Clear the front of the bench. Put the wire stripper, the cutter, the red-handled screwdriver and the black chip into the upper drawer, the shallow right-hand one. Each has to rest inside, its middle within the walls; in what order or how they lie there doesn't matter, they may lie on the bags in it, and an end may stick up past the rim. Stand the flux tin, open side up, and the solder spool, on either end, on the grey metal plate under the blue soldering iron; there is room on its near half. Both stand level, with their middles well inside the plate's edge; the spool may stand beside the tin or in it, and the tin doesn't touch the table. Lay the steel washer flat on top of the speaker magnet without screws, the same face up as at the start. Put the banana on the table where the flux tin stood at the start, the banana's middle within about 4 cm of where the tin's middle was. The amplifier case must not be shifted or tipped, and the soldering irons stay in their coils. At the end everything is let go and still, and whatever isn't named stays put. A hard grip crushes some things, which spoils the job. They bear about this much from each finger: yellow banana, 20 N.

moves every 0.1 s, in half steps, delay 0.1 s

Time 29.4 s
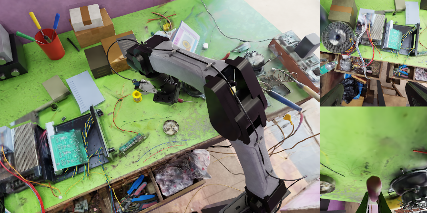C563 R513661335533594508515487598000 L427597249471586542584502554092

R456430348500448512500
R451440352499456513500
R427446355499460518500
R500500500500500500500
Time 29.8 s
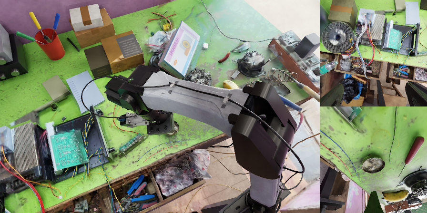C563 R504653311526595518487485598000 L427597249471586542584502554092

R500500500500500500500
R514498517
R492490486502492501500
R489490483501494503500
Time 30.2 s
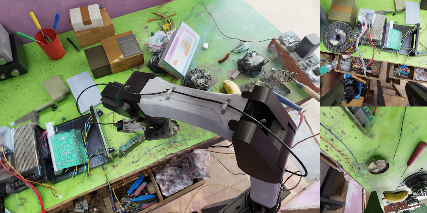C563 R505654312528595517488486598000 L427597249471586542584502554092

R494490490
R496490491
R496490491
R495490493
R498490495
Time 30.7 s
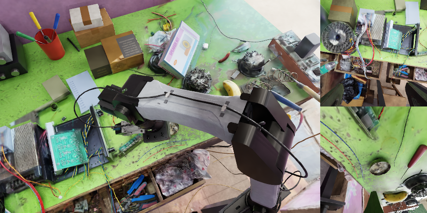C563 R504654311527595517487486598000 L427597249471586542584502554092

R497492496
R498492499
R498492499
R500492500
R500494500
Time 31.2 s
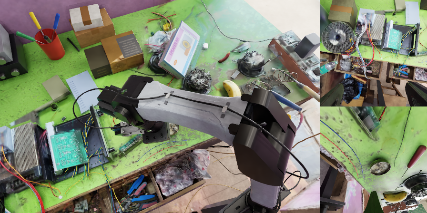C563 R504653311527595518487485598000 L427597249471586542584502554092

hold
hold
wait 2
R495492534494500519536
R490484568488498539536
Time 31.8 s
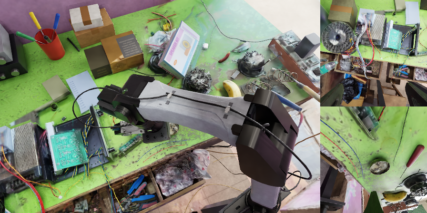C563 R503652312525595518487485598015 L427597249471586542584502554092

R480492619479498559522
R475506649471496569500
R473516624470490559500
R470522588473486549500
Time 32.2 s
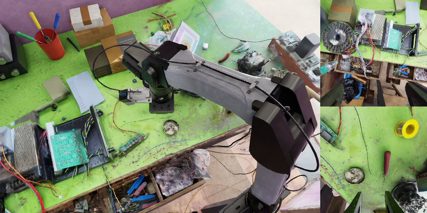C563 R503650336492599511500489599036 L427597249471586542584502554092

R479540525474484527500
R489548492477486513500
R493538487484490505500
R499536493488494500500
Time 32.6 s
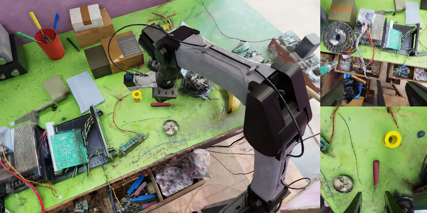C563 R501652337481598501495498600036 L427597249471586542584502554092

R502536496489496499500
R503536499490496497500
R504536500490498497500
R504534500490498497500
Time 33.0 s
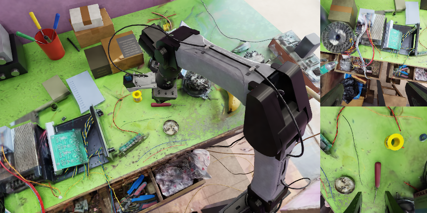C563 R500653337480598500493499600036 L427597249471586542584502554092

R504526500493498496500
R504514502
R500506500
hold
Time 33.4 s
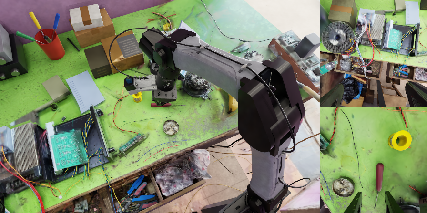C563 R501657337482598496493502600036 L427597249471586542584502554092

hold
hold
R507526513500504500500
R512550525501506498500
R514570519499506497500
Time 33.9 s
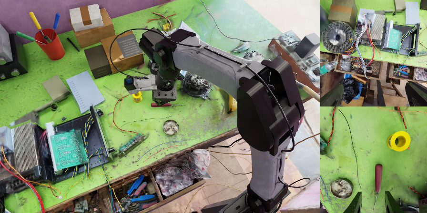C563 R501659339480598498494501600036 L427597249471586542584502554092

R515576506497504496500
R508560498
R506544497
R503524499
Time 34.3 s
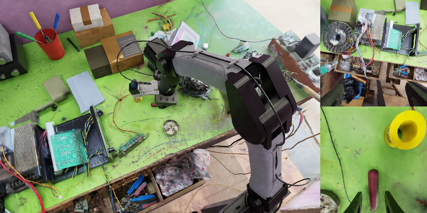C563 R502670340481598497496502600036 L427597249471586542584502554092

R504512497
R503506499
R503504499
hold
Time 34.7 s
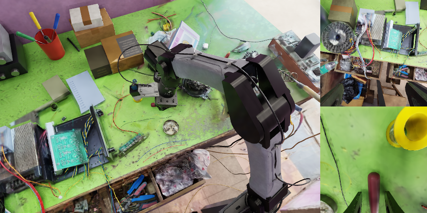C563 R502672340482598497496503600036 L427597249471586542584502554092

hold
hold
hold
hold
R502500501501500498464
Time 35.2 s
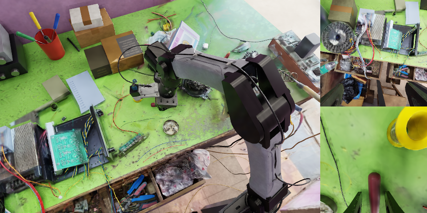C563 R502672340482598497496503600036 L427597249471586542584502554092

R502500501501500498464
R502500501501500498486
R502500501501500498486
R502500501501500498486
R484448500509496505490
R465396501516492513490
R470400451514484512490
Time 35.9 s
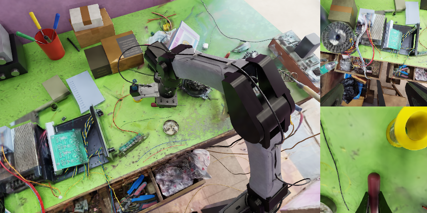C563 R504671339483599496496504600015 L427597249471586542584502554092

R470408406512476516490
R477418359508476511490
R483430344502482508490
R480436354502492505490
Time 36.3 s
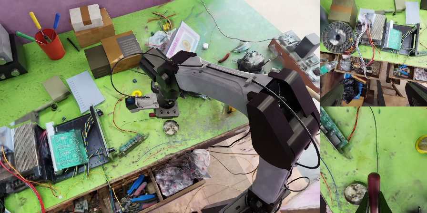C563 R501660320481598497482500598015 L427597249471586542584502554092

R483438365
R476458377503506504490
R470474381501510503490
R458508381498510499490
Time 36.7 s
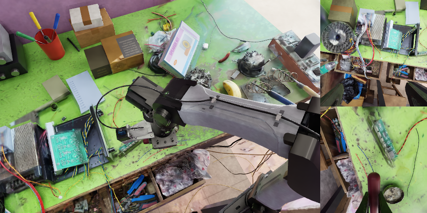C563 R497655298482598496477499597015 L427597249471586542584502554092

R451534382497510496490
R420534383498510504490
R396534381500510509490
R399546385500510509490
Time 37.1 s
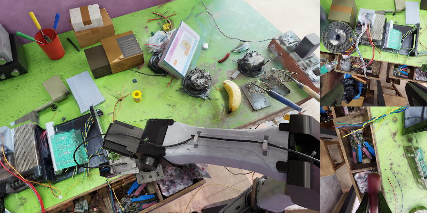C563 R486662277482598496475499597015 L427597249471586542584502554092

R404550392500510509490
R444570424497512501490
R480588450498510495490
R493606487498512495490
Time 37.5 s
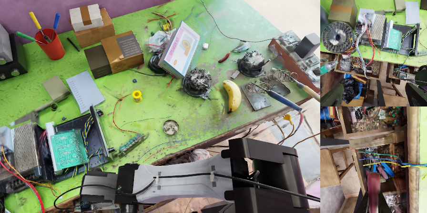C563 R476676263481598496476500597015 L427597249471586542584502554092

R502624508498510495490
R506624515498508495490
R507614516498506495490
R501582514
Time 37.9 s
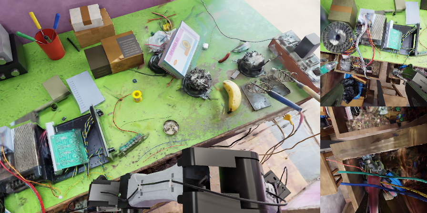C563 R476697264483598496479500598015 L427597249471586542584502554092

R499558511
R497528505
R496510503
R495502502
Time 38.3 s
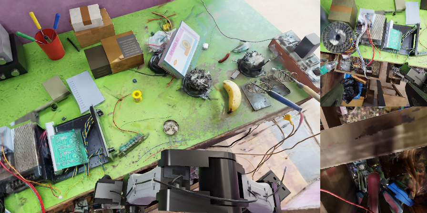C563 R477704265484599496480501598015 L427597249471586542584502554092

R495500502
R496500503
R496500503
hold
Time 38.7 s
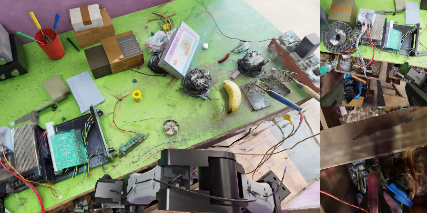C563 R476704265484599496481500598015 L427597249471586542584502554092

hold
R496498498
R496498498
R496498498
R496498498
R496498498
R496498498
R496498498499498502521
R496498498499498502521
R496498498499498502517
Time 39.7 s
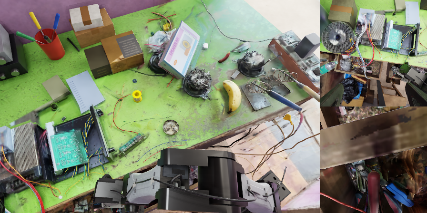C563 R476704265483599496481500598034 L427597249471586542584502554092

hold
hold
hold
R473440487499498511500
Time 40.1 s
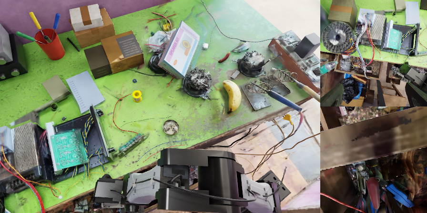C563 R476704265483599496480501598035 L427597249471586542584502554092

R445382476500496521500
R450330470501496523500
R452296467502496526500
R483314472500498521500
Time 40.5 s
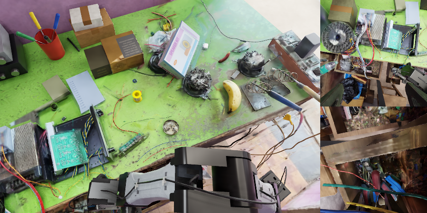C563 R474686262481598495477500597035 L427597249471586542584502554092

R501344482501502514500
R555394524500524504500
R598426558500546500500
R629440589500566500500
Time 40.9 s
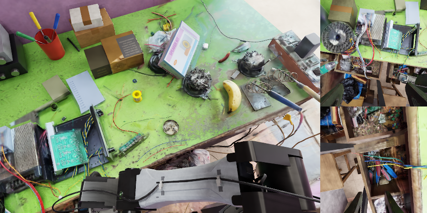C563 R479667263476597496483500599035 L427597249471586542584502554092

R641450609502580501500
R635454615504588505500
R635460615504590505500
R636468618505592503500
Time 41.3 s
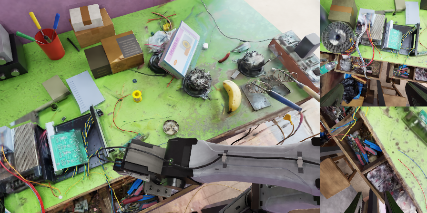C563 R502659282476597505526501596035 L427597249471586542584502554092

R636474618505592503500
R630470624507592504500
R623466629509590505500
R617472635510590503500
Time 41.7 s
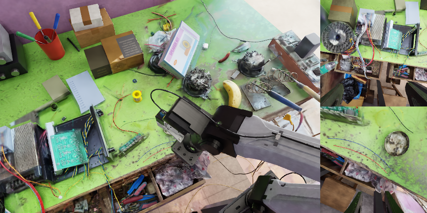C563 R523654303479596519571502571035 L427597249471586542584502554092

R614478640507590499500
R609478647509590500500
R607480650511592501500
R604484651512594502500
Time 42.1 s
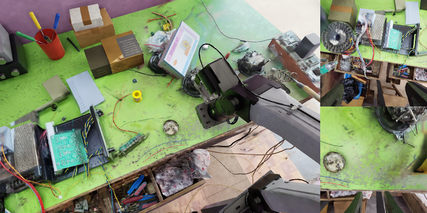C563 R541653326491595528596501528035 L427597249471586542584502554092

R602484652513596501500
R601488653514598499500
R602490652514602499500
R595492639515596497500
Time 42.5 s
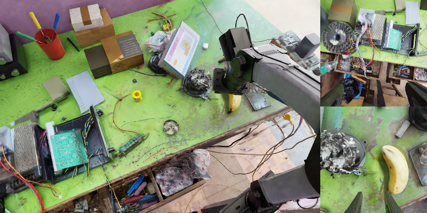C563 R557653351505594533598502479035 L427597249471586542584502554092

R587494623514590496500
R561500584512572495500
R544508554511558497500
R527520508503538495500
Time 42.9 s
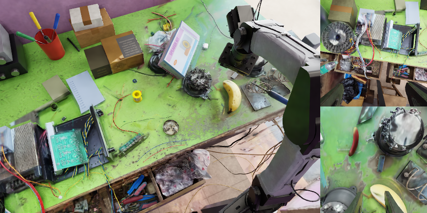C563 R566655367518593532584503446035 L427597249471586542584502554092

R524526486497524494500
R520518484497514494500
R518516485495510493500
R518510487497508494500
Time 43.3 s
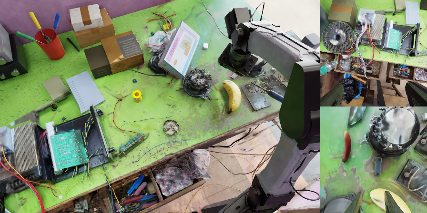C563 R566657367520593530580502440035 L427597249471586542584502554092

R517510489497508494500
R517510489497508494500
R516510488497508494500
R515510490497506494500
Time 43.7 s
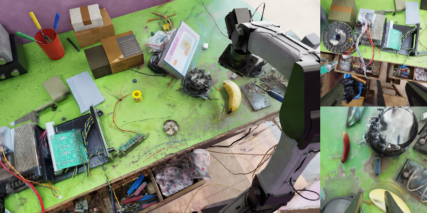C563 R567657367521593530579502439035 L427597249471586542584502554092

R509506491497504496500
R505504496
R502502496
hold
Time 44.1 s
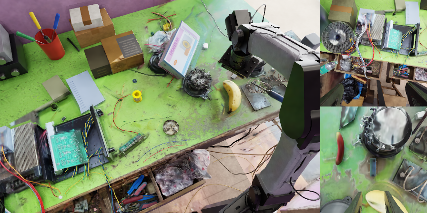C563 R569658366524593529578500437035 L427597249471586542584502554092

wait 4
R509502530504502500500
R518502558511504501500
R522512567511506501500
R522510567513504501500
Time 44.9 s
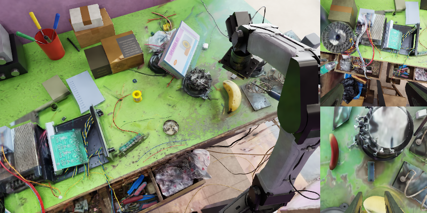C563 R572663369525593527576499435035 L427597249471586542584502554092

R511528534506500501500
R505548507500498500500
R499546497
R497544494
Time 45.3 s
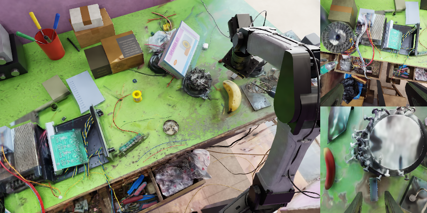C563 R574670371525593527574499433035 L427597249471586542584502554092

R496522503
R496506507
R497506505
R497506505
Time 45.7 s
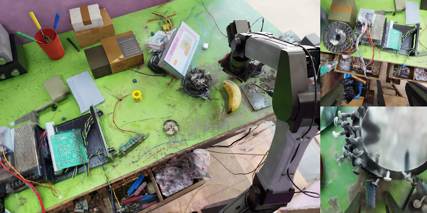C563 R574672371525593527574499433035 L427597249471586542584502554092

R497506505
R498506504
R497506501
R497506501
R498506499
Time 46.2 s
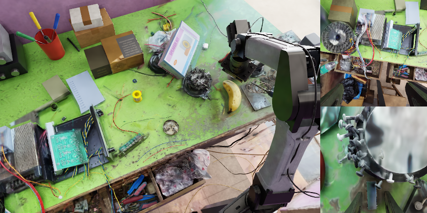C563 R574672371525593528575499434035 L427597249471586542584502554092

R496504498
R496504498
R496504498
R496504498
R498504499
R498504499499500502465
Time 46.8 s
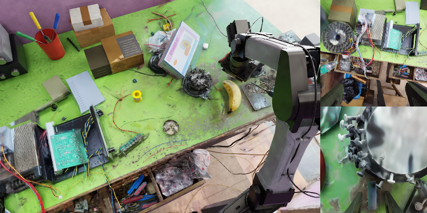C563 R574672371525593528575499434035 L427597249471586542584502554092

R498504499499500502465
R501504494496500498486
R501504494496500498486
R501504494496500498486
R499446513509500500490
R498388533520498502490
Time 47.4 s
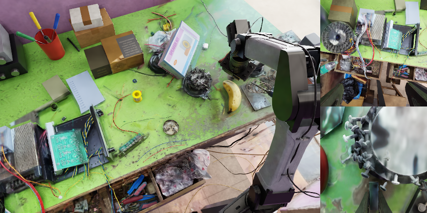C563 R573672372524593528575500434015 L427597249471586542584502554092

R481386514517484502490
R462386507519470503490
R434372475521442503490
R410370444519418503490
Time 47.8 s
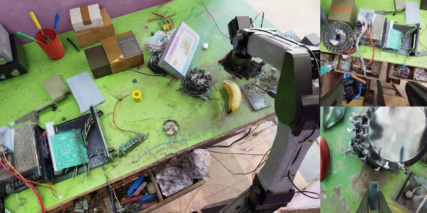C563 R572667368522594526580498440015 L427597249471586542584502554092

R387370420517398502490
R380372411517388502490
R386390408515388501490
R394404410515392501490
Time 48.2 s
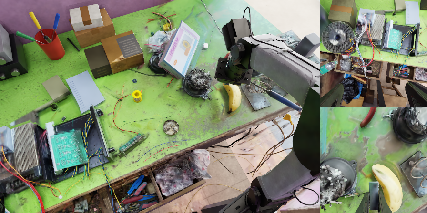C563 R554652351504594534600499492015 L427597249471586542584502554092

R404426409514396503490
R409440404514396503490
R415460394515392506490
R416474383517388507490
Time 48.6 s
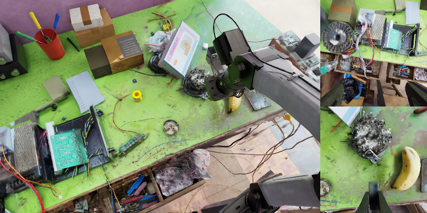C563 R542648334487594531591499542015 L427597249471586542584502554092

R423496374516384509490
R427512371515382510490
R434532370514382512490
R436544371515382515490
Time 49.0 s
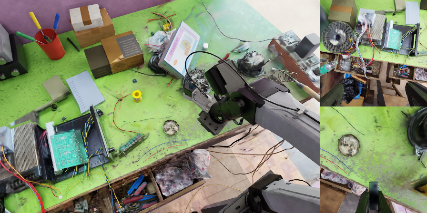C563 R533656312473595516552500585015 L427597249471586542584502554092

R441556367512382516490
R442562365511382517490
R448568378506390515490
R454572393500402512490
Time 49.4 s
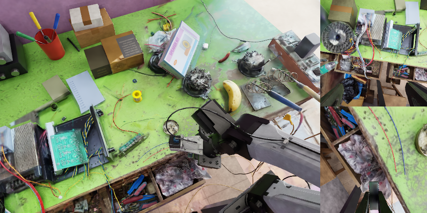C563 R526671289467594496494502600015 L427597249471586542584502554092

R460582432499426511490
R463592464498446512490
R471592495499470513490
R476592510500484512490
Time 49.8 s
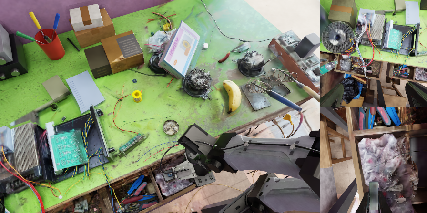C563 R523691282469594484464504593015 L427597249471586542584502554092

R478566511501492510490
R480544512500496509490
R477512513502498513490
R480498512503498511490
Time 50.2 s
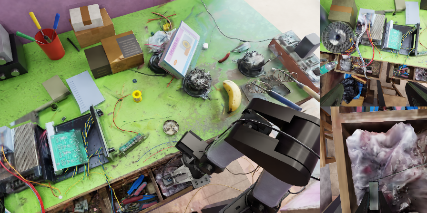C563 R521702282468593483461504592015 L427597249471586542584502554092

R484494507503498506490
R486492508502498505490
R486492508502498505490
R484492507503498506490
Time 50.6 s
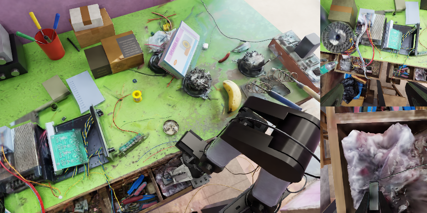C563 R521702282467593483461503592015 L427597249471586542584502554092

R484492509503498506490
R486492508502498505490
R486492508502498505490
R484492507503498506490
R484492509503498506490
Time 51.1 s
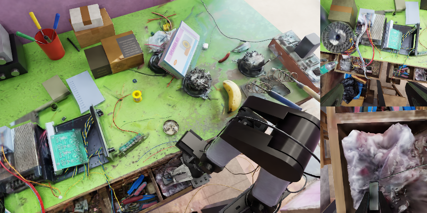C563 R521702282467593482460504592015 L427597249471586542584502554092

R486492508
R486492508
R486492508504500505525
R486492508504500505525
R487492507503500504519
R491492495
